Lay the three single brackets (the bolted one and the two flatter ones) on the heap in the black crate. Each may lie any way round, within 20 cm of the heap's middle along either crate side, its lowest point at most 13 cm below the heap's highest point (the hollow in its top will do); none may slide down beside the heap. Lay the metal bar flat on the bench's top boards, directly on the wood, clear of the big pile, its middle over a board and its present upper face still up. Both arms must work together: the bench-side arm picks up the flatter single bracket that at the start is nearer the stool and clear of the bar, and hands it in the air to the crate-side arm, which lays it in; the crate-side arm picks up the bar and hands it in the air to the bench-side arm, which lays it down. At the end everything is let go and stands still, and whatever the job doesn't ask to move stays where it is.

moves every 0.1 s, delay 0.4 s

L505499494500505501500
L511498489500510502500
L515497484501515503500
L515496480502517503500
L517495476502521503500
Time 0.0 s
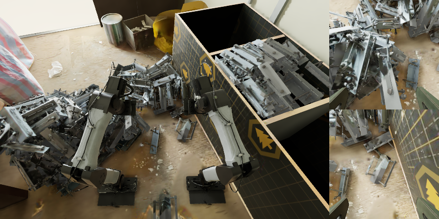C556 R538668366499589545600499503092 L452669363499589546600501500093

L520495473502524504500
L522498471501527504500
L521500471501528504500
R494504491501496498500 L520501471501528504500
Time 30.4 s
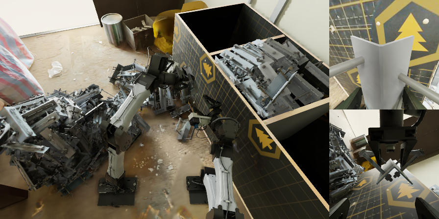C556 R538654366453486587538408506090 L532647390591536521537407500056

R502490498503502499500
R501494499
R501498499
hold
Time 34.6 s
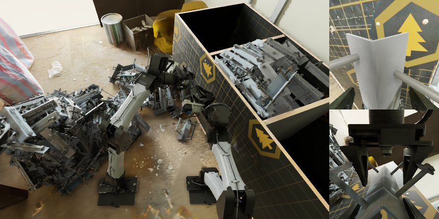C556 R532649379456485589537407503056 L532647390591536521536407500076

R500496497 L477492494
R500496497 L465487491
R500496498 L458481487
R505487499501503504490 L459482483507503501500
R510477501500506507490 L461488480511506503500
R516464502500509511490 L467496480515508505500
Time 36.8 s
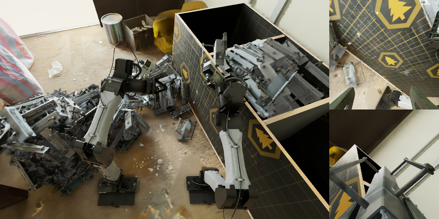C556 R554612386500476597569430483056 L498645375589540521545429445076

R531473513504510516490 L487507484515508503493
R532474513505511518490 L486507482516509504491
R533473514505512520490 L484509481517510504491
R537475513505514522490 L482510480520511505491
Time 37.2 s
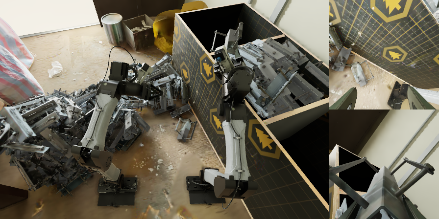C556 R563602391514476596577441474056 L493647371589542520544441432067

R540480510505515524490 L482509479522512505494
R544486505506516524490 L482509479524512505495
R545488502507516524490 L483509479524512505500
R546494501507516524490 L483509479524512505500
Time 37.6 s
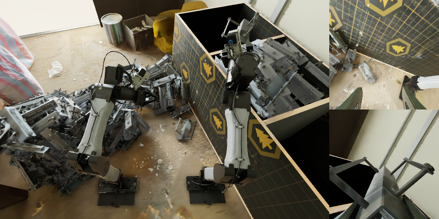C556 R571593395529477593582455463056 L488649367588543521541455420053

R546498501508515523490 L484509480524512505500
R544507504507514522490 L484509480524511505500
R542515507505512520490 L485510480524511505500
R536524513502509517490 L486509480524511505500
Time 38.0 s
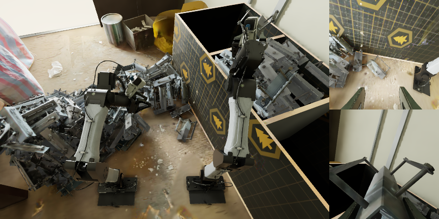C556 R584588397549484586582474448056 L482652361587544522535477409048

R531528517500505514490 L487509482523510505500
R521522515499502510490 L492507487517508503500
R516520515499501508490 L494506488515508503500
R512516514499500506490 L494507488513507502500
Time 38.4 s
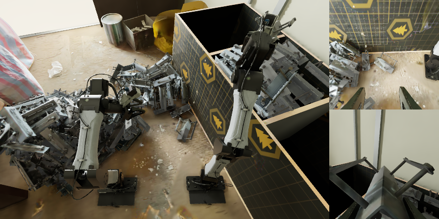C556 R597590397564492576576492435056 L475655356586544525527502404048

R512516513499499505490 L494507488512506501500
R511514512499499504490 L496505490510505500500
R510515512498499504490 L498504491508504500500
R508516513498498504490 L498504492505503499500
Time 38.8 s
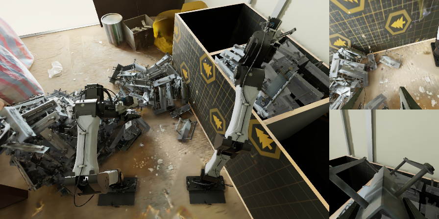C556 R603598401568502573573498432056 L471657352585545528518524405048

R509517514497498504490 L498505492503503499500
R509516513498498504490 L498505493503503499500
R508515512498498503490 L499505494503502498500
R508514512498498503490 L499504493503502498500
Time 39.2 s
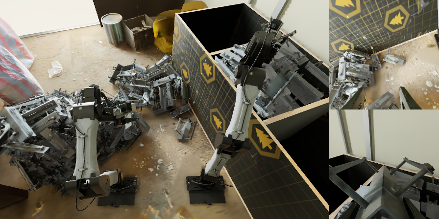C556 R605600402569503572572499431056 L470657351585544530514535408048

R507514511498499503490 L499503493502502498500
R507513511498499503490 L500503495
R507513511498499503490 L501503496499501497500
R506512511498499503490 L502503497498500497500
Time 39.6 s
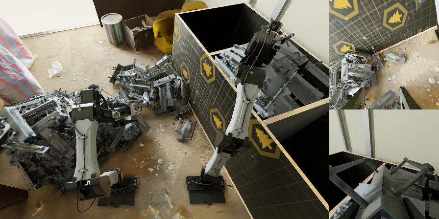C556 R606603404568506573573499431056 L469658349585544530511541409048

R506512510498499503490 L502503496497500496500
R506512510499499503490 L501502497497500496500
R505512509499499502490 L501501498497500497500
R505512509498499502490 L501501499498500498500
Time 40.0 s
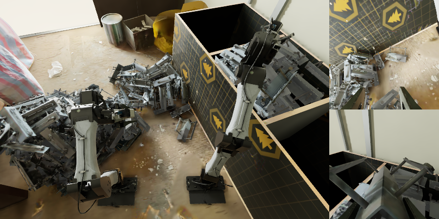C556 R607603404568506573573499432056 L468658349585544531510545411048

R504513508497500502490
R504512507497500502490
R503512507497500501490
R503511506
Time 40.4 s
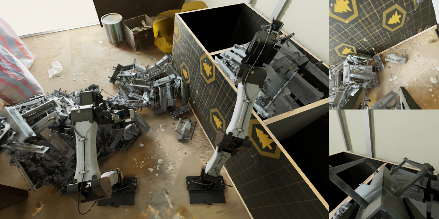C556 R607603404568506573573500432056 L469659348586542530510543411048

R503512506497500501490
R503511506497500501490
R502511506497500501490
R502511506
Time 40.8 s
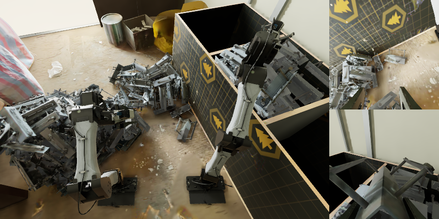C556 R607603405568506574574501432056 L469659348586541530511543410048

R502511506
R502510505
R502511505497500502490
R502510505
R502510505
R502510505
R502510505
R502510505
R502510505
R502510505
R502510505
R502510505498500501517
R502509505498500501517
R502511505497500502515
R502508501497501501500
R502506501
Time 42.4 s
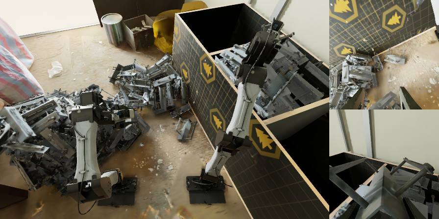C556 R608602405567506574574501432056 L469659348586541530511543410048

R502507501
R495499494499501500500
R489491487500501499500
R482482479501501497500
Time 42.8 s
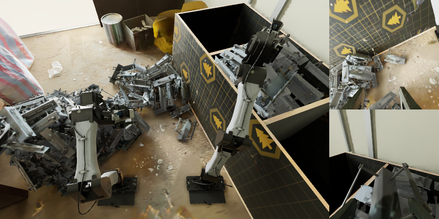C556 R607603406567505574575501433071 L469659348586541530511543410048

R477471470503502496500
R466469464504502496500
R455465458505502496500
R444469454504501498500
R500500500500500500500
R500500500500500500500
R494485486
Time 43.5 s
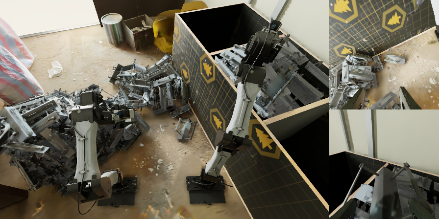C556 R606604407566506575575498434071 L469659348586541530511543410048

R488478481504500499500
R489477482504500499500
R489477482505500499500
R487469483508500497500
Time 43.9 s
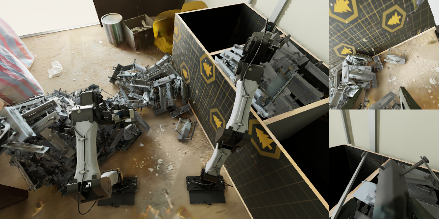C556 R608610412566511575575495434071 L469659348586541530511543410048

R485463483510500496500
R483458483512500495500
R480452484514500494500
R479447484515500492500
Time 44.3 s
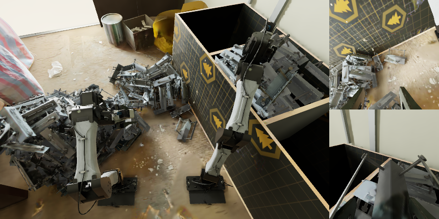C556 R608610412566511575575495435071 L469659348586541530511543410048

R481445482515501492500
R483445481515501491500
R483446481514501491500
R485455481511501492500
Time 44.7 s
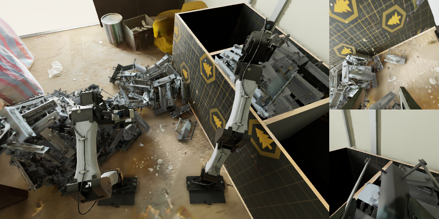C556 R606606413565506576576498435071 L469659348586541530511543410048

R486462480509501493500
R488466480507501494500
R488470480506500495500
R488471480505500495500
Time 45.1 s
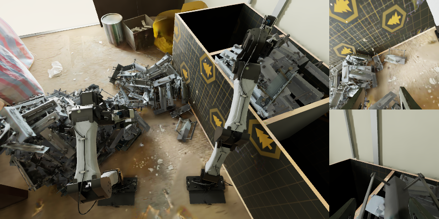C556 R604600413566497575575501434071 L469659348586542530511543410048

R488471480505500495500
R489472480506500496500
R492474481506501497500
R495478482505501498500
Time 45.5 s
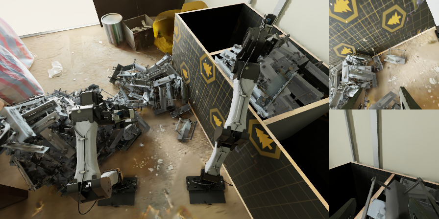C556 R604598413566494575575501434071 L469659348586542530511543410048

R497483486504500499500
R499491492
hold
R501505504
